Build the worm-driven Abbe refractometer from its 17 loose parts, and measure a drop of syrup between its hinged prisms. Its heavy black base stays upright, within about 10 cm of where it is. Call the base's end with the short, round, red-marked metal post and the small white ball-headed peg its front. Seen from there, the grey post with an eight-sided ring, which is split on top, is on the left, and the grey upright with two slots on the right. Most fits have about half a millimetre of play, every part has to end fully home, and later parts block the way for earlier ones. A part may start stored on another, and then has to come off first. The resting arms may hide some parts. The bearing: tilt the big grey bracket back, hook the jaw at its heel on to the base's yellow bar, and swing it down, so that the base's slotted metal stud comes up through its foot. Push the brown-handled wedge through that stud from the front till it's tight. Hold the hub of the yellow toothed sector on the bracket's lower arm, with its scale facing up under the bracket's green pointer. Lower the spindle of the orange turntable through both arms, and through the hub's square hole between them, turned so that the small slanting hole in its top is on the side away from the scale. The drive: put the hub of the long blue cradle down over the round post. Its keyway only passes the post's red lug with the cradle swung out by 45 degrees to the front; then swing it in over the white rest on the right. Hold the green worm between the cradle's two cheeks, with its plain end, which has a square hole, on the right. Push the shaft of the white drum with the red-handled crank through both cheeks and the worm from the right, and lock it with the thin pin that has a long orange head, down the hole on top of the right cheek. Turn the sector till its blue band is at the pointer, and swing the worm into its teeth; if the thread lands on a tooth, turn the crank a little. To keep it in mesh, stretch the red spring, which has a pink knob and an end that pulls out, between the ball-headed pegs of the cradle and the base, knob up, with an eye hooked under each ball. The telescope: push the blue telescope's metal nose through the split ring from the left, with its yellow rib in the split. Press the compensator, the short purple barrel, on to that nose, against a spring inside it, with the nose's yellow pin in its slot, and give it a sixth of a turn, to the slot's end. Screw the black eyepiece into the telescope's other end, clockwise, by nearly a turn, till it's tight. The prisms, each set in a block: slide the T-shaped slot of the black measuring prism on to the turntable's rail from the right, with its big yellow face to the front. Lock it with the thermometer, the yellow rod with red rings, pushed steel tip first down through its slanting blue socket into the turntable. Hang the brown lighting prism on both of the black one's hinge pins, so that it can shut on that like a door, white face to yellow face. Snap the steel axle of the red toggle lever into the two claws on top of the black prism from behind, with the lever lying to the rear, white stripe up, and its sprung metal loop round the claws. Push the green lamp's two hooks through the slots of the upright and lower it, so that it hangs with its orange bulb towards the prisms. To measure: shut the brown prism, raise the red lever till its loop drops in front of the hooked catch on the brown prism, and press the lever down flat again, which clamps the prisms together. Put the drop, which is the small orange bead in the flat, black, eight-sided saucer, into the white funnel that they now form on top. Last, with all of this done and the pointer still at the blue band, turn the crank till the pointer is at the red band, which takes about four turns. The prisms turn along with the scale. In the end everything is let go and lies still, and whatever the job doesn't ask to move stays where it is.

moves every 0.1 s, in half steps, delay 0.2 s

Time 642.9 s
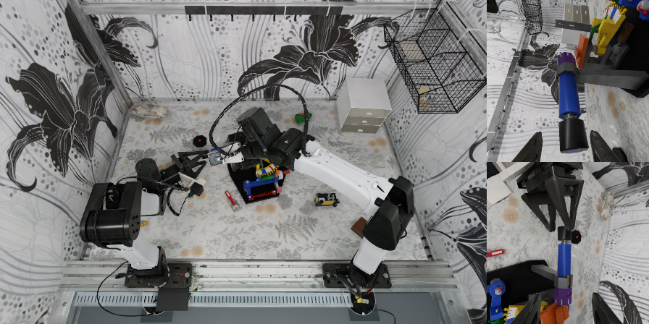C559 R488667361443571542478438575050 L466688369580508559502599485044

L466506512497480499500
L466508512497480499500
L471504514498482501500
L479498511500486500500
L483496511500488500500
L485498510500490500500
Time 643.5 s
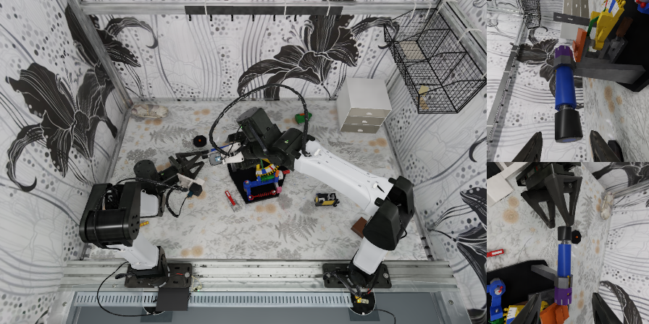C559 R488667361443571542478438575050 L464689369578509563502599484044

L484500509500490500500
L484502509500490500500
L484502509500490500500
L484500509500490500500
L484500509500490500500
L485500510500490500500
L485502510500490500500
L484502509500490500500
L484500509500490500500
L465492507487492498500
L447486506476492497500
L446486522454496491500
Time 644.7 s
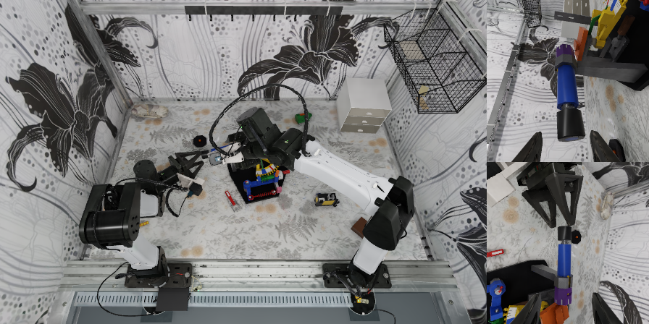C559 R488667361443571542478438575050 L463689370577509563502598483044

L462498534435500485500
L480524534416504480500
L486542521403504477500
L492550507397502474505
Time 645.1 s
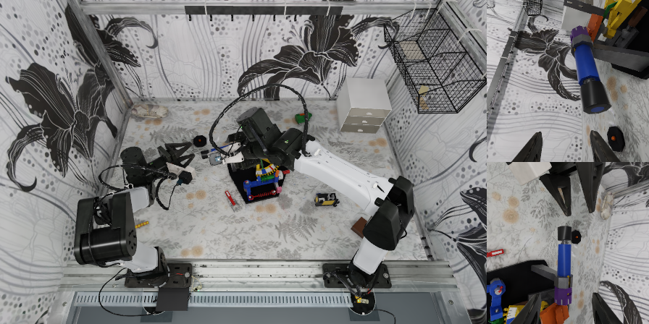C559 R488667361443571542478438575050 L456682376577517562507594465044

L495550496395500475505
L499542482397500474505
L502534474396500472500
L506524465398500471500
